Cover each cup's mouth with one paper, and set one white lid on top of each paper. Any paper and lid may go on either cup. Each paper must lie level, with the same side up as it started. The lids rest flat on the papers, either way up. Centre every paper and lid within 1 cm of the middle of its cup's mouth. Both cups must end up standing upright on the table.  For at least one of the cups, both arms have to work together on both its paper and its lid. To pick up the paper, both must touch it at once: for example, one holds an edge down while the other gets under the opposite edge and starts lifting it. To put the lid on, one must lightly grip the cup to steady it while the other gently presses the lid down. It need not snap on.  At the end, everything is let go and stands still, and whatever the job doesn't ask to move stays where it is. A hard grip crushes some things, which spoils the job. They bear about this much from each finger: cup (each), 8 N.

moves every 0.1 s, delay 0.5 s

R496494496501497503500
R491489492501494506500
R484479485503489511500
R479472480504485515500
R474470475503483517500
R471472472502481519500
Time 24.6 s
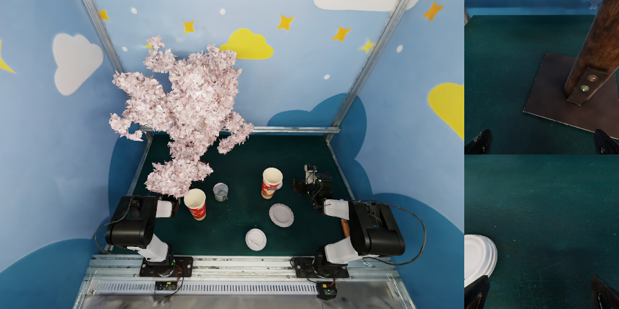C551 R592706378490556582599506509092 L440707380499547588600502500092

R469474468501479519500
R470475465500479520500
R469474463500478520500
R469472461500478520500
R469471459500478520500
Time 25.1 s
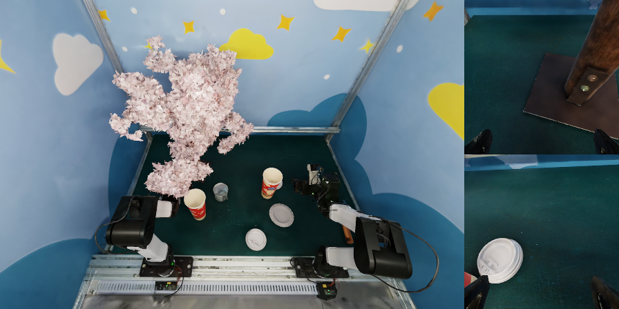C551 R588695373473547584596517522092 L440707380499547588600502500092

R470471457500477520500
R472470454500477520500
R474470453499477519500
R477474456499479517500
R480477460498480515500
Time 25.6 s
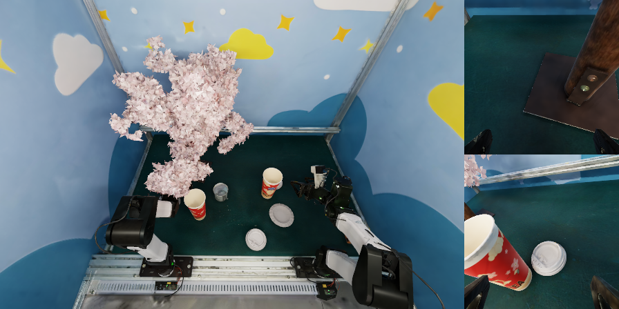C551 R580684364449535578585532541092 L440707380499547588600502500092

R486487472497486512500
R491494482496490508500
R494498490497494505500
R497500493497496503500
R498499495498498503500
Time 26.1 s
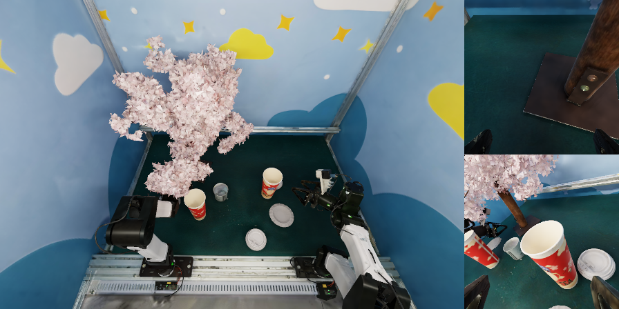C551 R572670348425517564564545563092 L440707380499547588600502500092

R498499496498498502500
R499499497
hold
hold
hold
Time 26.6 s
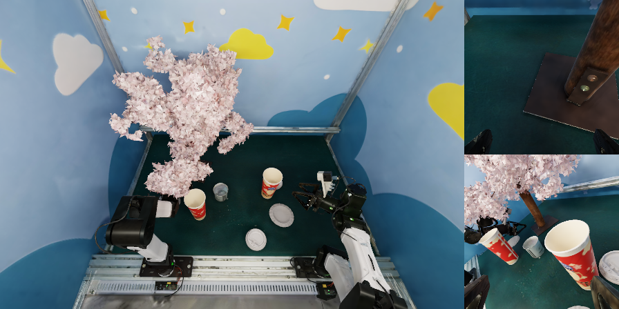C551 R569667343419512557555549568092 L440707380499547588600502500092

hold
hold
hold
hold
R500498501
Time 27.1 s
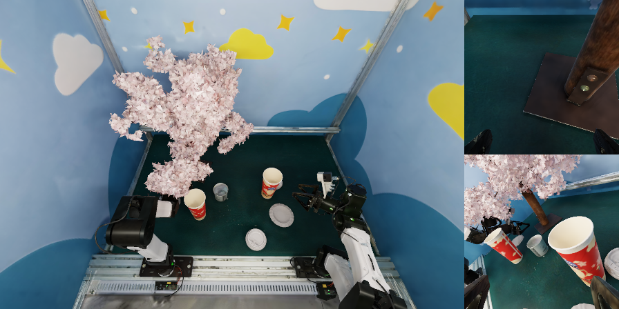C551 R569668342418512555552552567092 L440707380499547588600502500092

R500498501
R498507494501499499500
R497514488501498499500
R496520484501497499500
R496519485
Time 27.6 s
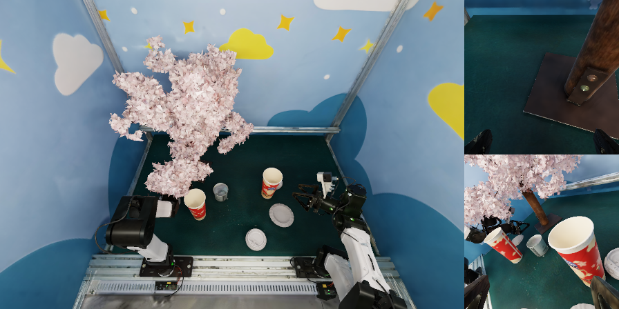C551 R569668342417512555553552567092 L440707380499547588600502500092

R495519487498497500500
R495517488498497500500
R496519488497498500500
R496518488497498500500
R496517489498498500500
R496516489498498501500
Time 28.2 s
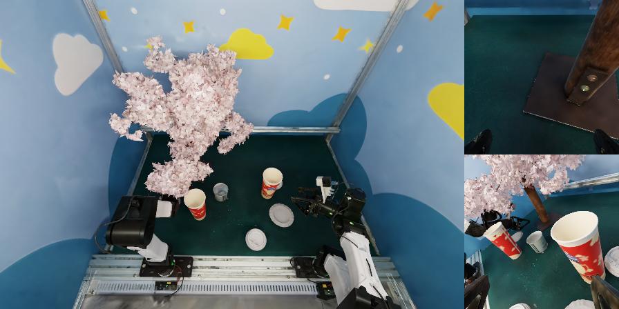C551 R568670339417512554553547570092 L440707380499547588600502500092

R497516489497498501500
R497515490497498501500
R497512492497498501500
R497510494497498502500
R498509495497499502500
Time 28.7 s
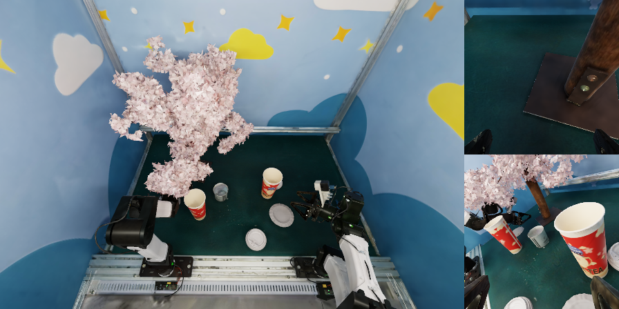C551 R567673336416513553552546572092 L440707380499547588600502500092

R498508496497499502500
R498508496497499502500
R498508496497499502500
R498507497497499502500
R499504498
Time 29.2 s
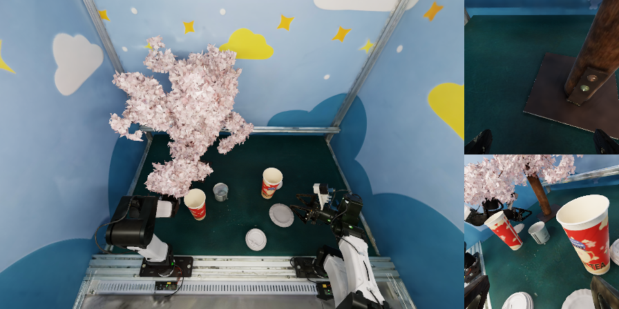C551 R567675334416514552552545573092 L440707380499547588600502500092

hold
hold
hold
hold
hold
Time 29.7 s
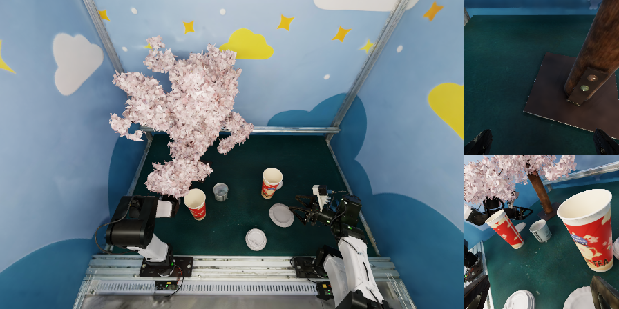C551 R566677333415513551551547572092 L440707380499547588600502500092

hold
R491501502502497497500
R482501505503494494500
R469502508505491491500
R464501512507491489500
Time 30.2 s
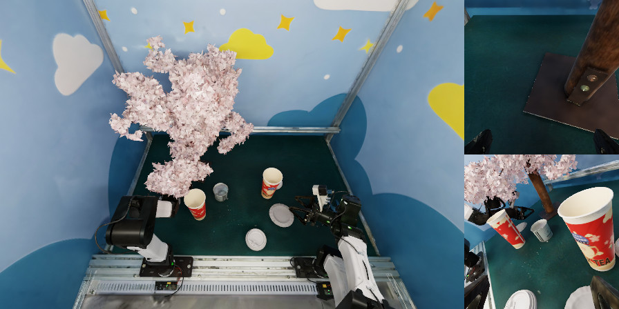C551 R566677333415513551550548572092 L440707380499547588600502500092

R473500514507496490500
R473498516509499491500
R469495517511500492500
R468492516512499493500
R466491517512501495500
R464487519514502496500
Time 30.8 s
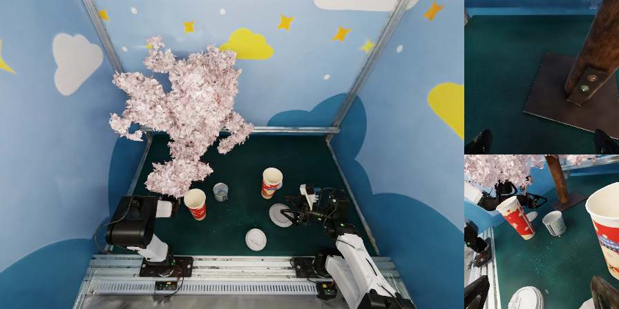C551 R555679332409518536540544580092 L440707380499547588600502500092

R459484518515501497500
R458481520516502498500
R458480521516504500500
R456480520516504501500
R455480520516504502500
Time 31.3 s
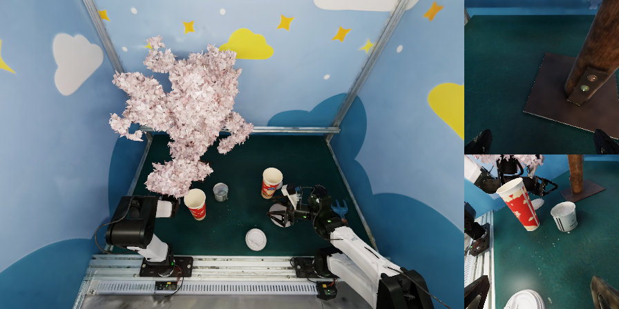C551 R542684332408527527536537586092 L440707380499547588600502500092

R454480520516504503500
R453480519515505504500
R452481517515505505500
R452482516515505506500
R452483515515505506500
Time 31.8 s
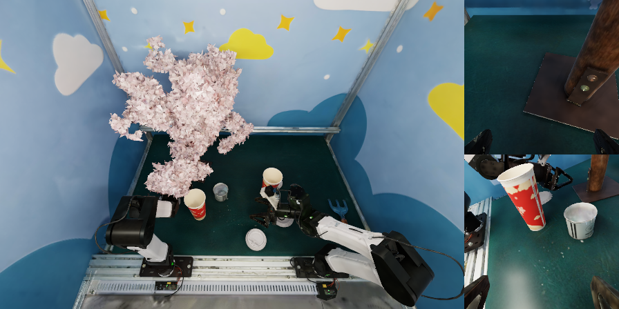C551 R524688332408533521531527591092 L440707380499547588600502500092

R452484513514505507500
R455483512514505508500
R460482511513505508500
R467481510512505508500
R474479510510505508500
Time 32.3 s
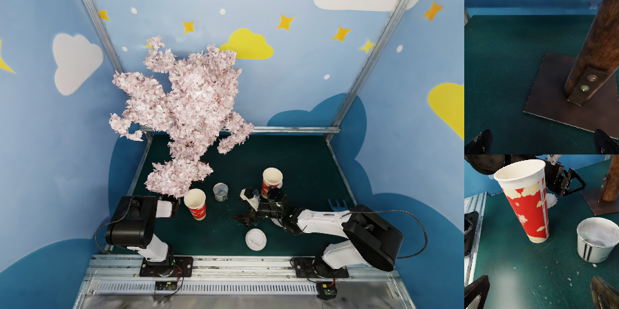C551 R507691333409535522529518594092 L440707380499547588600502500092

R478480509509504508500
R480481508508504507500
R480483506508503507500
R481483505507503507500
R483483505507503507500
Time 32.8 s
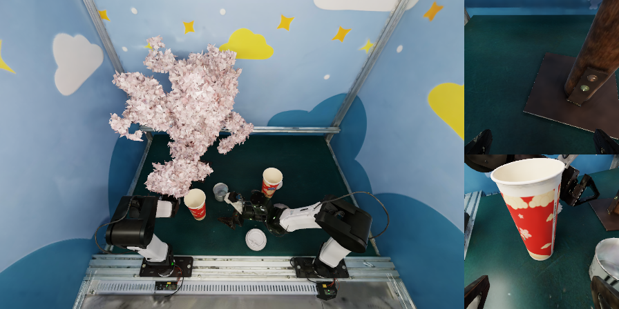C551 R493694333409533524528510595092 L440707380499547588600502500092

R483483506506503506500
R483483506506503506500
R484483505506503506500
R487483505506503506500
R490483505505503506500
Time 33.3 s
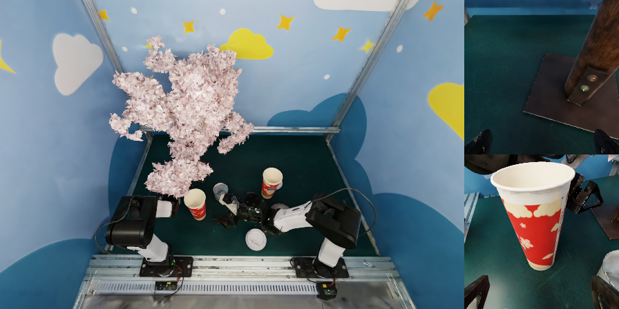C551 R488695333408531525528506596092 L440707380499547588600502500092

R491482506505503506500
R491481506504503507500
R491482505504503507500
R491482505504503506500
R493484504503503505500
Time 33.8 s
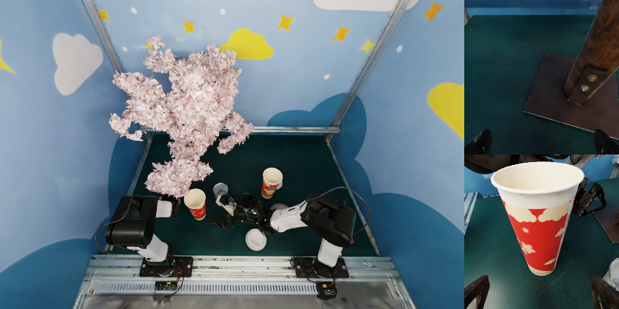C551 R486696333408531526528504596092 L440707380499547588600502500092

R496489503502502504500
R499495502
hold
hold
R500502500
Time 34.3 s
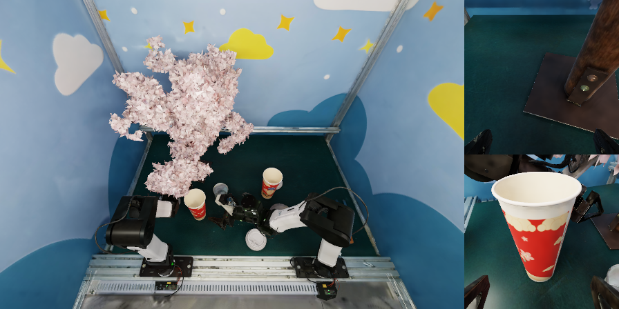C551 R484693333408527528530502596092 L440707380499547588600502500092

R500503499
R500503499
R500503499
R500502499
hold
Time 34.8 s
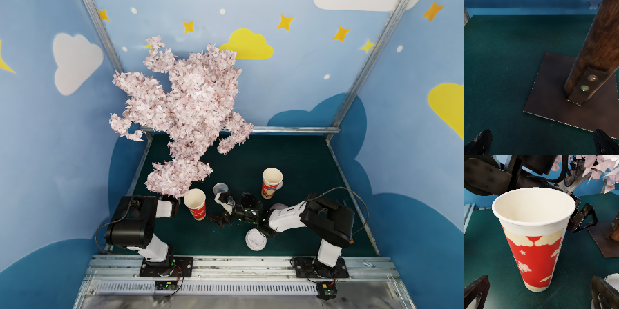C551 R483691334408523530531501595092 L440707380499547588600502500092

hold
R488501501501500503500
R476500502502500506500
R477498502502500506500
R478493505503500508500
R481487509504501509500
R481487510504501509500
R483490508503501508500
R486491505502501507500
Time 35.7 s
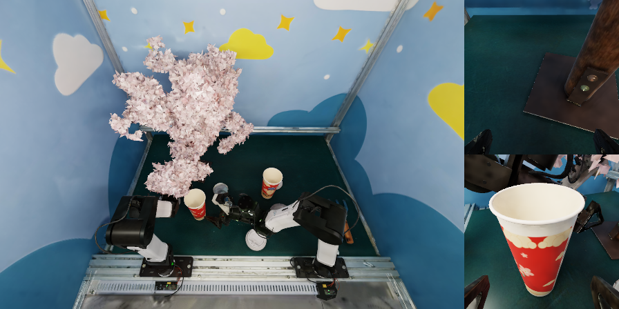C551 R479693334407523529530502595092 L440707380499547588600502500092

R488492505502501506500
R490493504502501505500
R493494504502501504500
R493494504502501504500
R492495504502501504500
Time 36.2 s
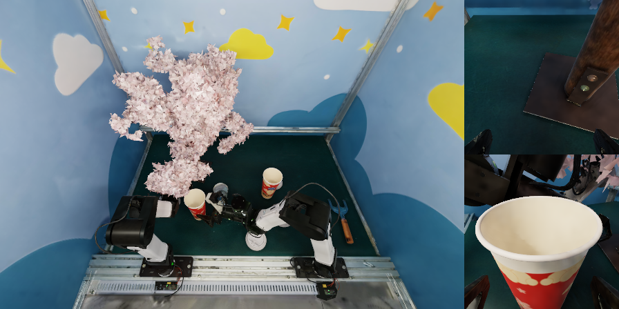C551 R472693336406516529530502595092 L440707380499547588600502500092

R491495504502501504500
R494496503501501503500
R497496502
R499496502
R499496502
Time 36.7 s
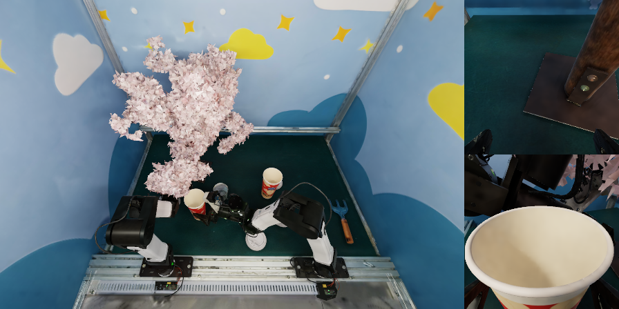C551 R468692337405511529530502595092 L440707380499547588600502500092

R499496502501501502495
R499496502501501502495
R499497502501501501495
R500499501500500501495
R500500500500500500495
R500500500500500500495
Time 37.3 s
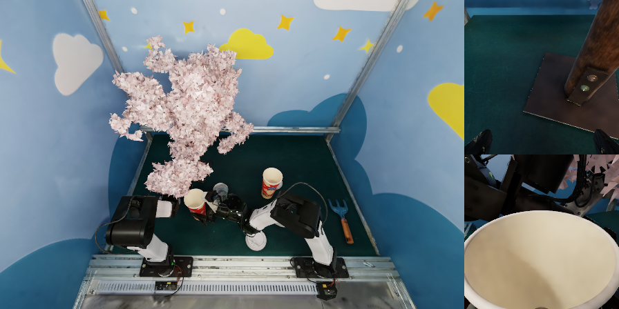C551 R466692338405509530530502595091 L440707380499547588600502500092

R500501500500500500495
R500501500500500500495
hold
hold
hold
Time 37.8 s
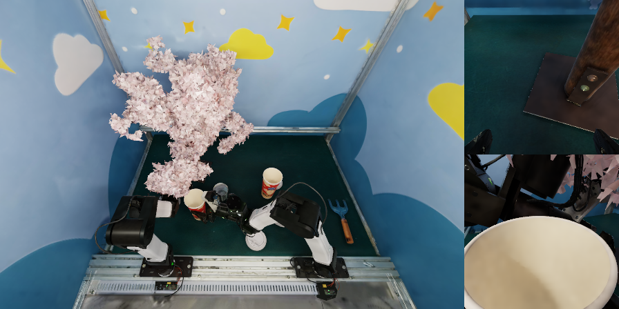C551 R466691338405507530531501595082 L440707380499547588600502500092

R500501500500500499509
hold
hold
hold
R500496500
R500492500
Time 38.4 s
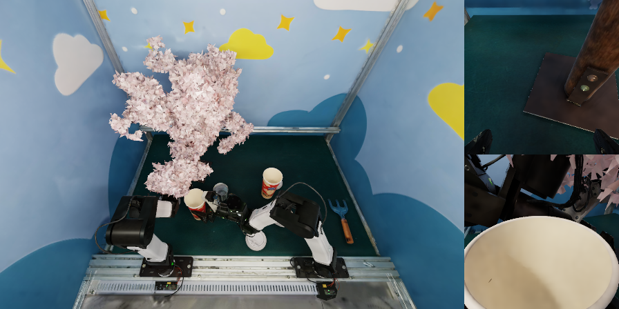C551 R466691338405507530531501595079 L440707380499547588600502500092

R504486499
R509481497
R523480493500498500500 L500508499506501500478
R537480490501495501500 L499516499511501499478
R534486491501495501500 L499516498511501499488
R536486493501493502500 L498502490510507499480
R538484492502492504500 L497483487511513499481
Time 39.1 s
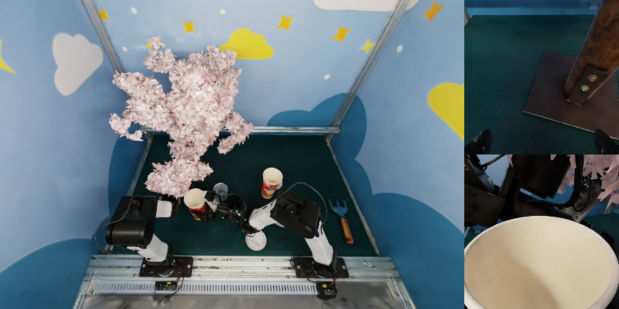C551 R466690338405508530531502595079 L440707380499547588600502500092

R534484491502492504500 L498482487510514500490
R535481489503491505500 L503486482505518501489
R537481488504489505500 L507488479502522502489
R533484488503490504500 L507489481501519502494
R536485488504490504500 L508496478496521502495
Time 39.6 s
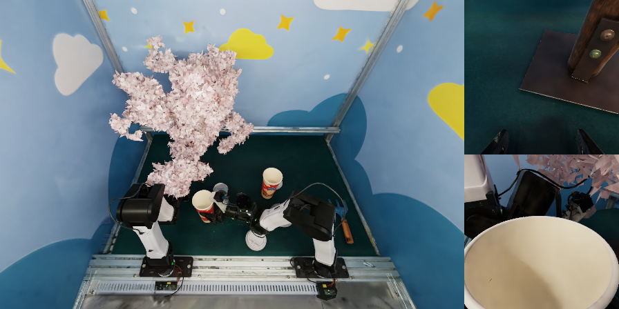C551 R477689335404511527527503596079 L439717376502547588600500498056

R538485485504489504500 L511505474492523503495
R534488486504490504500 L510506476492520502500
R535487486504489504500 L509505476491521502500
R537488484504488504500 L510505476490523502500
R534490485504490503500 L508503479492519502500
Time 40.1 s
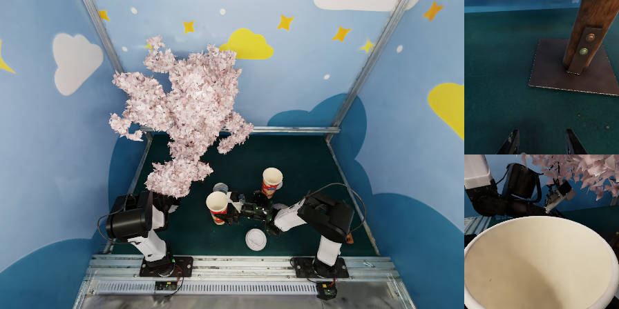C551 R490688333402511519520505598079 L436712370515542589598501483040

R527494486504491503500 L510503475492521502494
R520498486504491503500 L512505469489523502494
R516504488503493502500 L508502468489524503500
R512506491503495501500 L509498469490524504500
R508506492502496501500 L512500470491521502500
